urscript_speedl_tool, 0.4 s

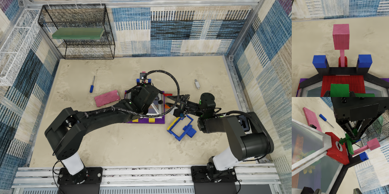R 100 747 420, -89 13 44, 16 -80 57, 33. L -27 723 483, 1 46 89, 100 4 -4, 17. Camera 898, -2 86 51, 100 2 0

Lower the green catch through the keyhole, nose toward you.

speedl(in_tool([0.000, 0.000, 0.000, 0.00, 0.00, 0.00]), a=5) # right
rq_move(163) # right
speedl(in_tool([-0.033, 0.000, 0.007, -0.01, 0.03, 0.01]), a=5) # left
rq_move(255) # left
